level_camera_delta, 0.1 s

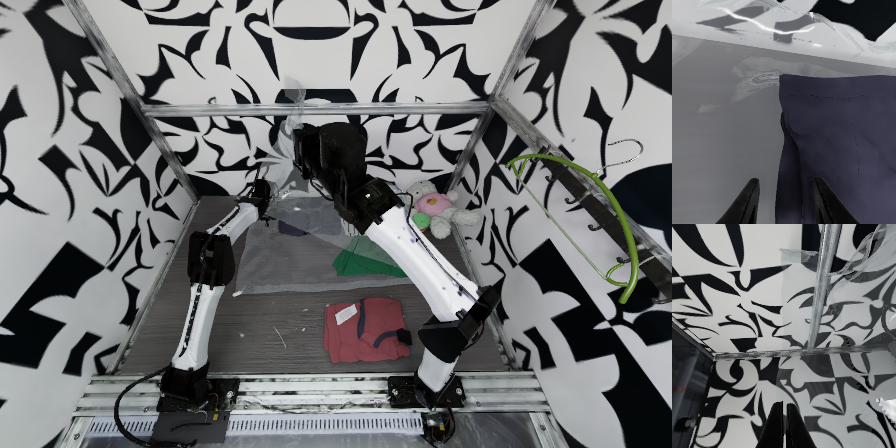R -81 291 485, -52 -1 86, -7 100 -3, 1. L -238 778 687, 15 80 58, 98 -21 4, 38. Camera 801, 0 78 63, 100 0 0

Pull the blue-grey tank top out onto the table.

R500500500500500500499 L502506499500502500501
